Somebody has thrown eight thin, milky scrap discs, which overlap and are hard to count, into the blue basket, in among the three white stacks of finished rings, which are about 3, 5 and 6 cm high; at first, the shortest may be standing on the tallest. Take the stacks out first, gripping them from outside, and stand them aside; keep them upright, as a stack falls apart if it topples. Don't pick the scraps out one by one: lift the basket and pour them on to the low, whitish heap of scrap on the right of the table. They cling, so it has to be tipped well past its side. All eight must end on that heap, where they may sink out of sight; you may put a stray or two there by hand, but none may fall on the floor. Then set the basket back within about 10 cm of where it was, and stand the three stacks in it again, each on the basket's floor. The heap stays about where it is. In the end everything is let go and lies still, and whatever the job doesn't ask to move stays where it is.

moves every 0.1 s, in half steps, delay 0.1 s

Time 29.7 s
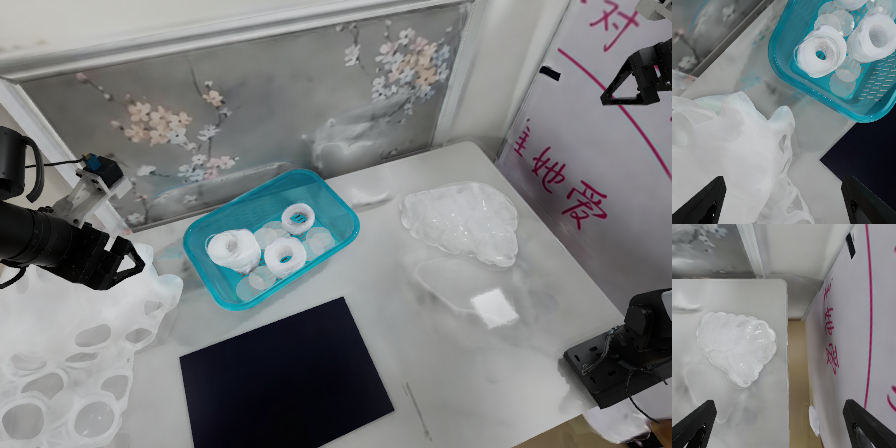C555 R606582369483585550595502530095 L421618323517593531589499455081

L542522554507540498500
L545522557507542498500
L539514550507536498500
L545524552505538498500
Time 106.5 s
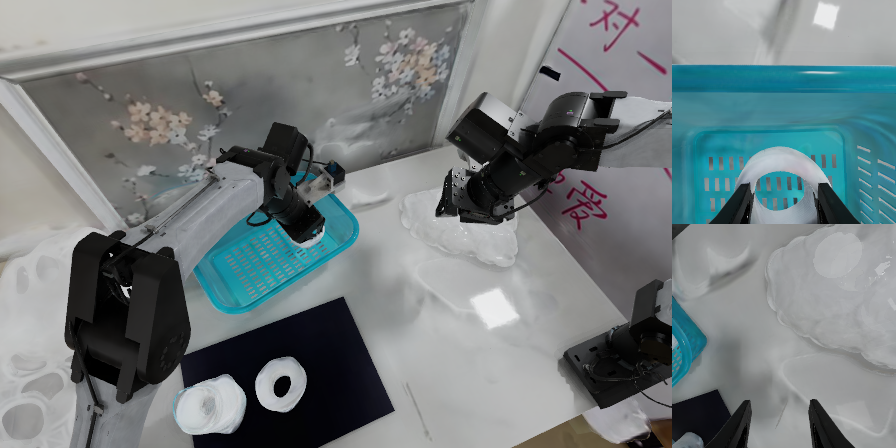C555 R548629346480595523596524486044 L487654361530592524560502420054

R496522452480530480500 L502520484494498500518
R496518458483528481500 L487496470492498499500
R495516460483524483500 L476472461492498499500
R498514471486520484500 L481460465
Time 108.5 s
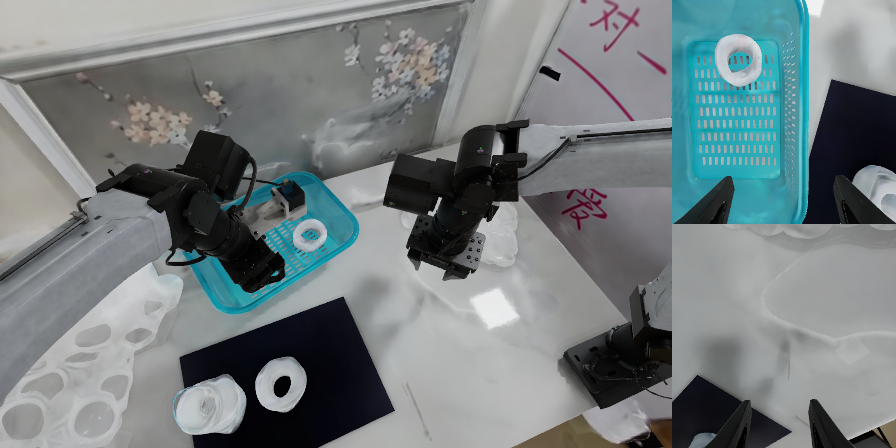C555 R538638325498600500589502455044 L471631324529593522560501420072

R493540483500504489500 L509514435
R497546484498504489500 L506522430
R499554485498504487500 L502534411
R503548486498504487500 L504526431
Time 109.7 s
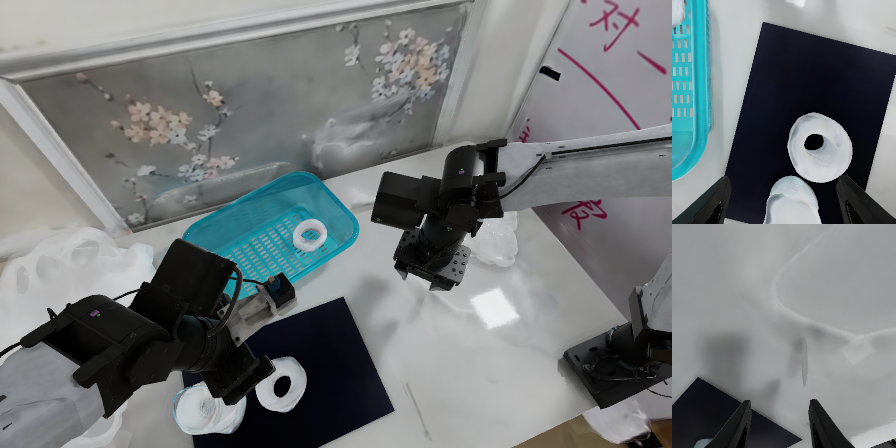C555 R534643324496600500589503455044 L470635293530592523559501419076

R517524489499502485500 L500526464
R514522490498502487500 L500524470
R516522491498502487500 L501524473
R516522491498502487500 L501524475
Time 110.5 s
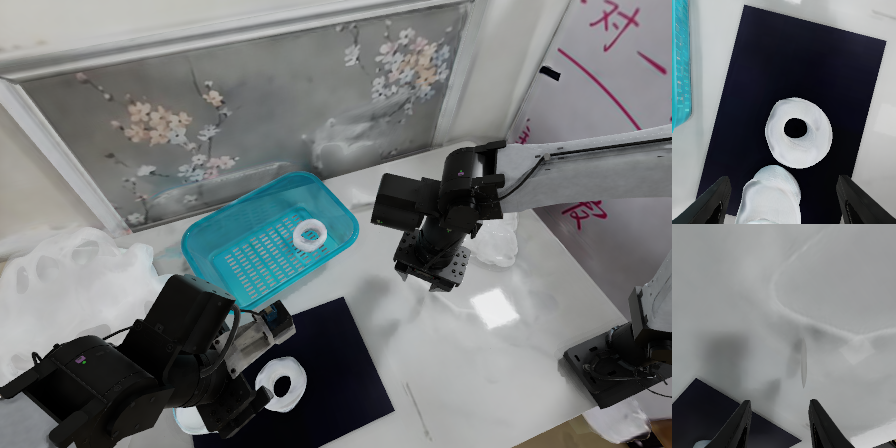C555 R534644323497600500589502455044 L470637286531592524559501419076

R515514493498502489500 L502520490
R511506498501502492500 L502522490
R509502499 L502522490
R506500500 L502522490
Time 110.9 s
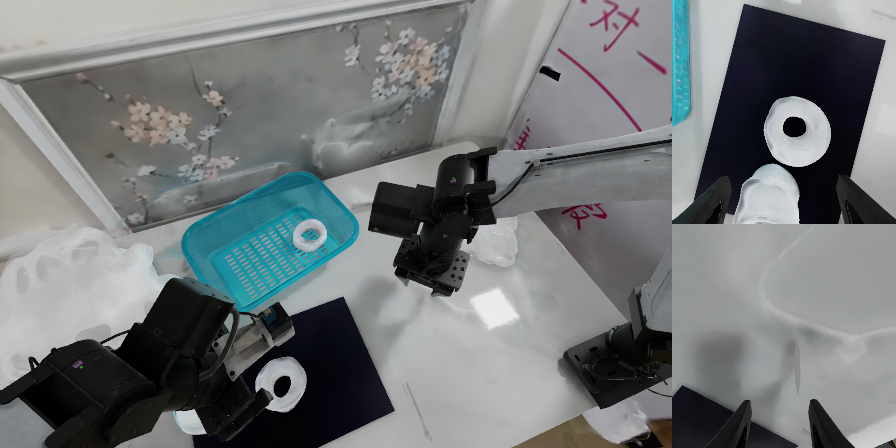C555 R535646322501600499589499454044 L470637286531592524559501420076

R506500500 L502522490
R508500503 L502522490
R506500502 L501518492
R506500502 L499512496
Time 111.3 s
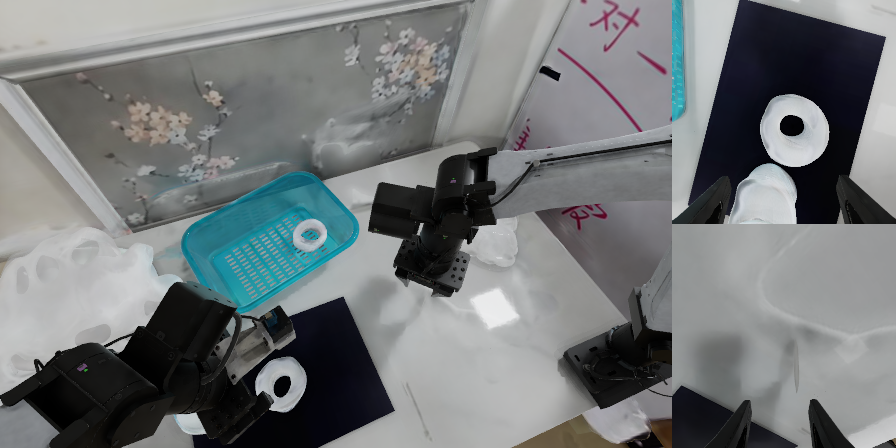C555 R535646322501600499589499454044 L470638285530592523560500420076

R506500502 L500508500
R506500502 L500506500
R506500502 L500506500
R506500502 L499504497
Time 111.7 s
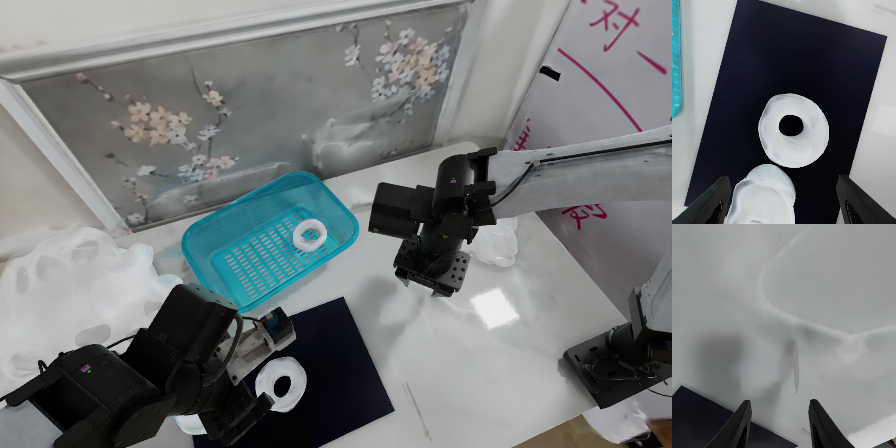C555 R535646322501600499589499454044 L470639285530592523560500420076

R506500502 L499504497
R506500502 L499504497
L499504497
L499504497
L499504497
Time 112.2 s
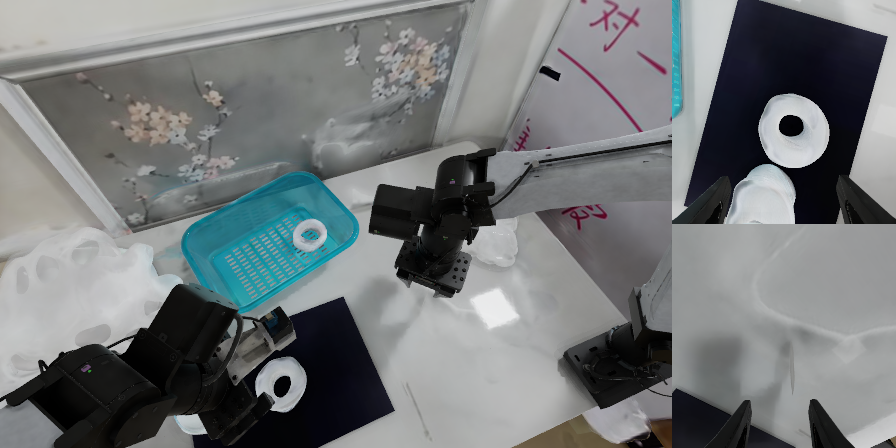C555 R536646322503600499589497454044 L470639285530592523560500420076

L499504497
R497498503 L499504497
hold
hold
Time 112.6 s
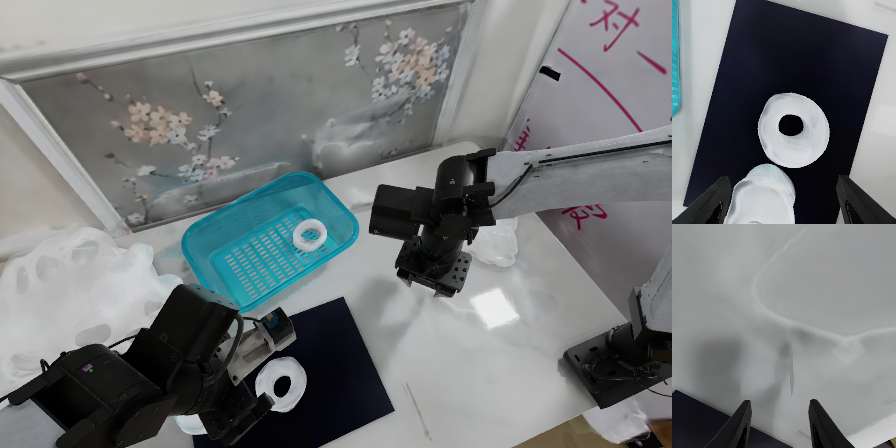C555 R536646322503600499589497454044 L470639285530593523560500420076

R497498501
R496496501
R496496501
R508518496499500502495
R518538492499500502495
R519556490499500502494
R508556495501500504494
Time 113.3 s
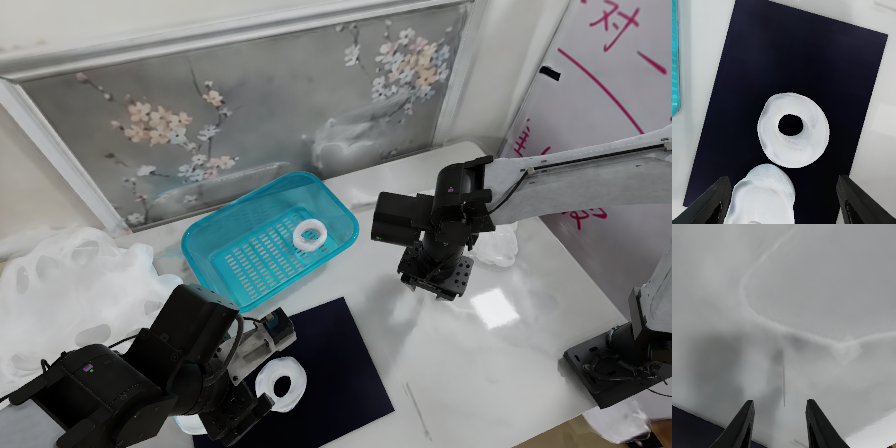C555 R540652320507600498588493454038 L470639285530593523560500420076

R489538500503500510494
R484532503502500511494
R487522502502500507494
R491514501501500504494
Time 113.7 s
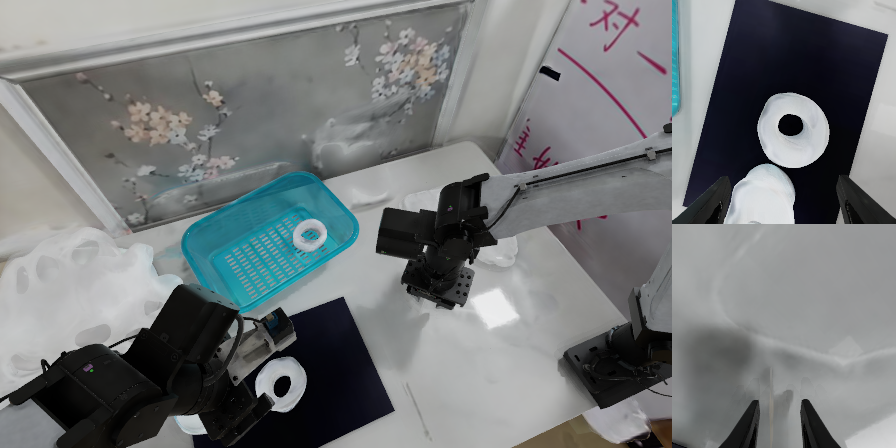C555 R540657320504600499589496454030 L470639285530593523560500420076

R493508502501500504494
R496504501501500504494
R496504501501500504494
R498504499499500502494
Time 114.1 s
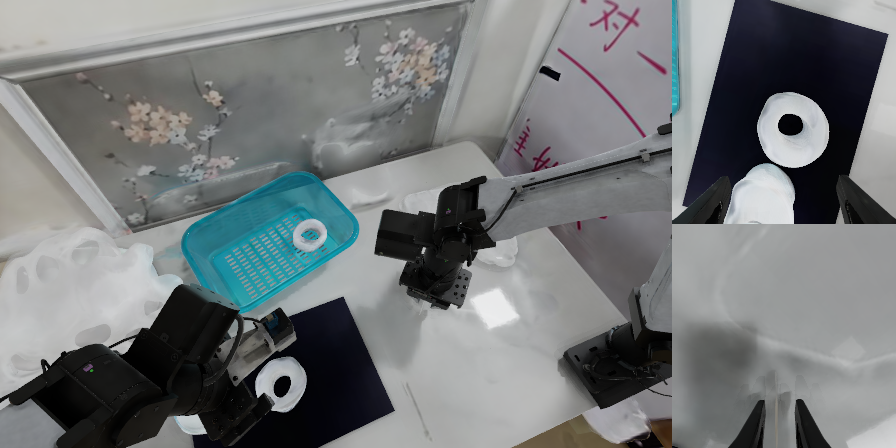C555 R539657321503600500589497454022 L470639285530593522560500420076

R500504500499500502494
R500504500499500502494
R500504500499500502494
R500504500499500502494
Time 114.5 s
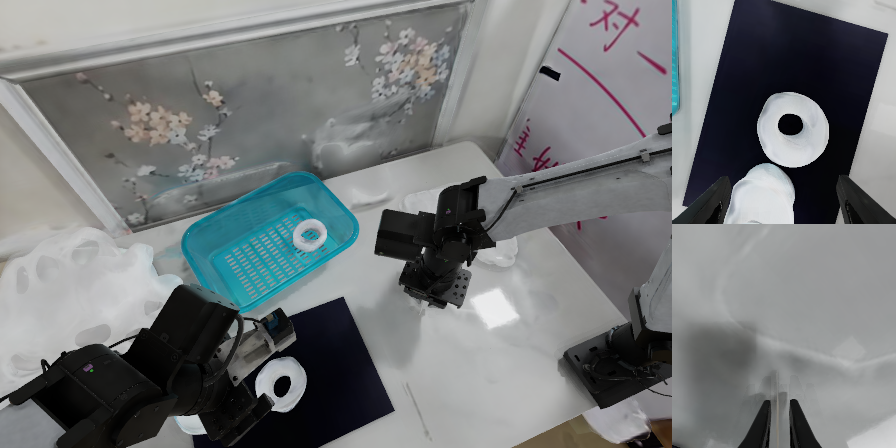C555 R539657321503600500589497454014 L470639285530593522560500420076

R500504500499500502495
R500504500499500502495
R500502500499500502495
R500500500499500502495
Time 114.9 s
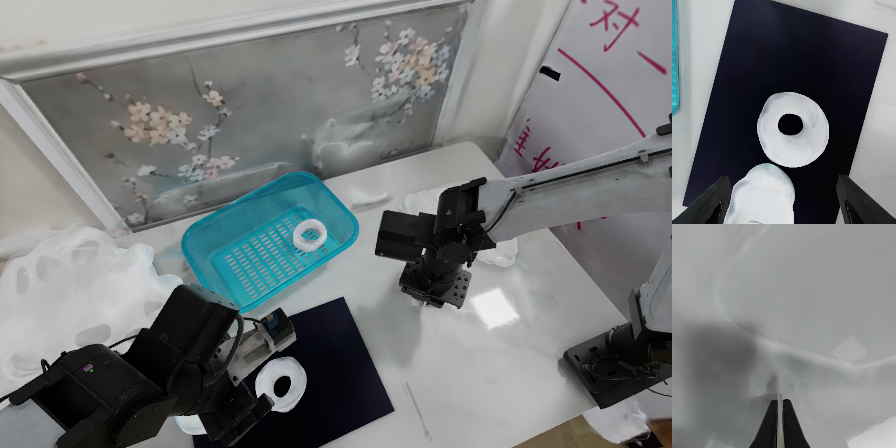C555 R539658321503600500589498454002 L470639285530593522560500420076

hold
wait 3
R503464499500500500507
R503428499
R503396499
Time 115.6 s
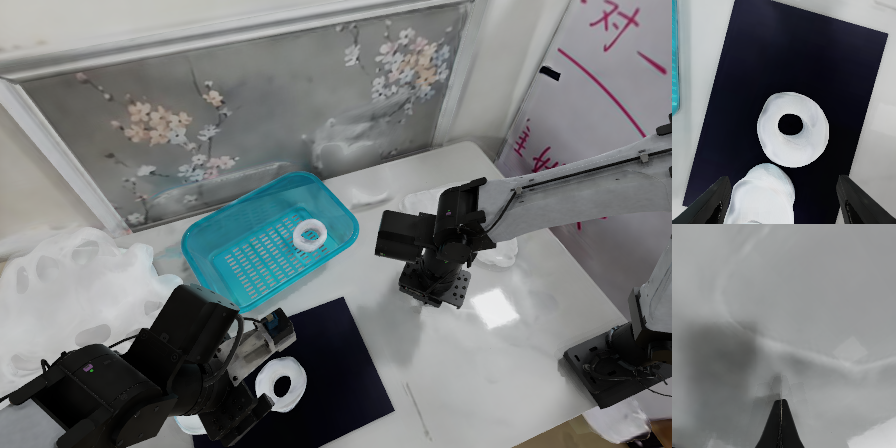C555 R540657320505600499589496454001 L470639285530593522560500420076

R493368502
R496396501
R507438498
R517474495
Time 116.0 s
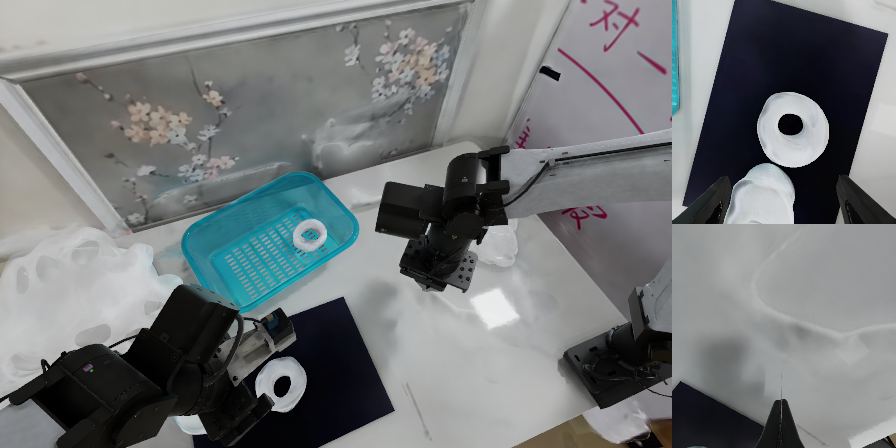C555 R538643321501600500589499454001 L470639285530593522560500420076

R510482495
R503482499
R500482500
R498482499
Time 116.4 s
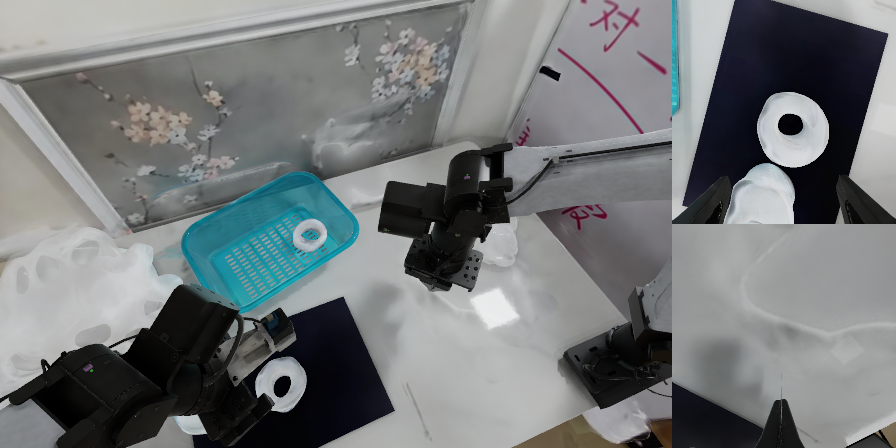C555 R539643320504600499589496454001 L470639285530593522560500420076

R497482501
R497482501
R497482501
R496482501
R496482501
R496482501
R493482502
R493484502
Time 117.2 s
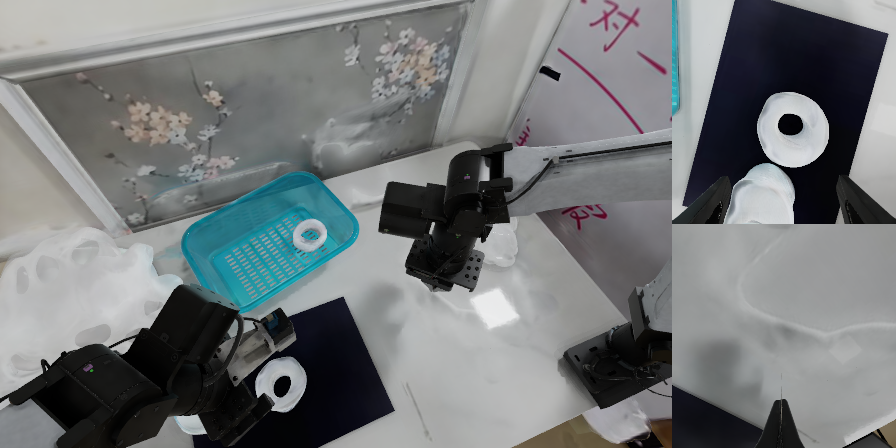C555 R540642320505600499589496454001 L470639285530593522560500420076

R493482502
R493482502
R493482502
R493482502
R493482502
R493484502
R496488501
R498492499
hold
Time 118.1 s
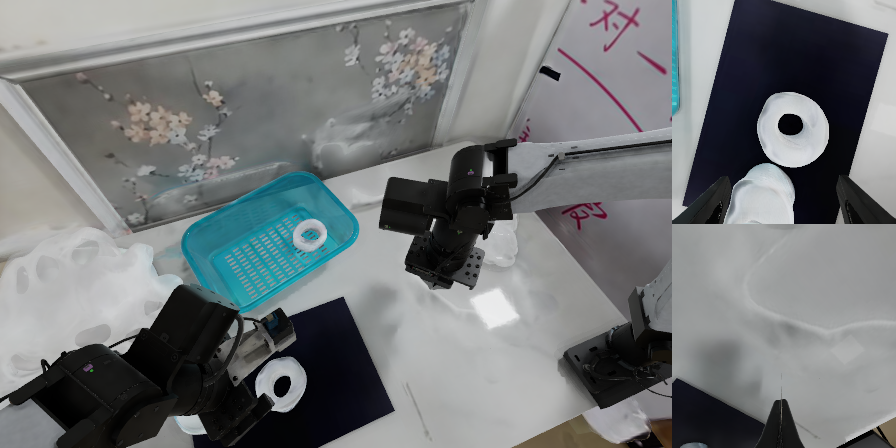C555 R539640321503600500589497454001 L470639285530593522560500420076

hold
hold
R512500526503500510500
R526500552508500520500
R536502566511500523500
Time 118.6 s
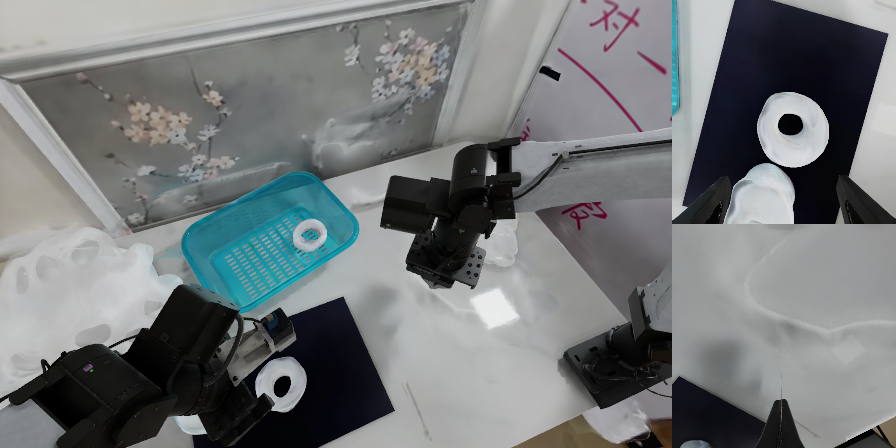C555 R541640322500600501588501453001 L470639285530593522560500420076

R537506579514498526500
R528512580517494530500
R526516575517492530500
R523512578516490531500
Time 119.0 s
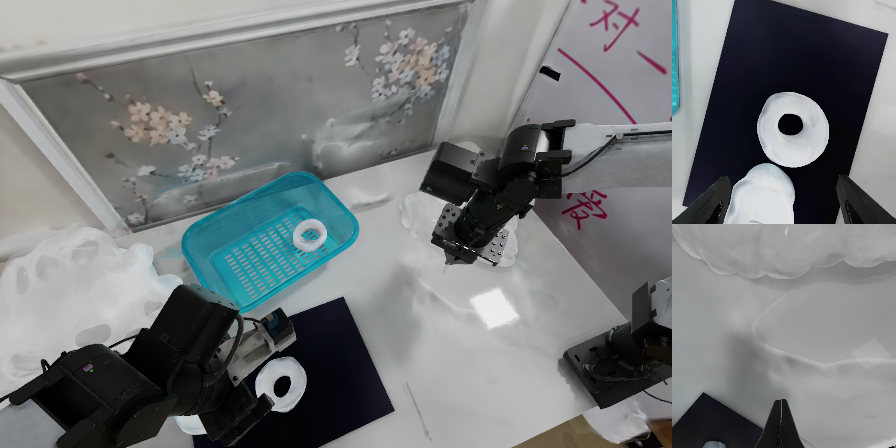C555 R550640334488599507585514450001 L470639285530593522560500420076

R518508579518488534500
R515506576516488531500
R515506576518488534500
R515506578518486534500
